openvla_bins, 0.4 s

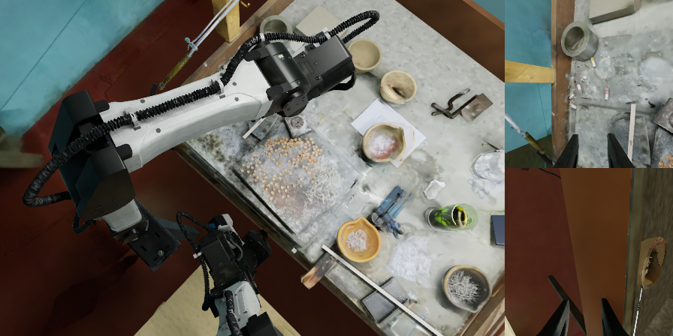R 16 173 796, 34 -30 89, 59 -67 -45, 30. L 39 -179 637, -8 -41 91, 68 65 35, 27. Camera 740, 2 -22 -97

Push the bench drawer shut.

134 122 129 131 131 126 84 128 128 128 128 128 128 74
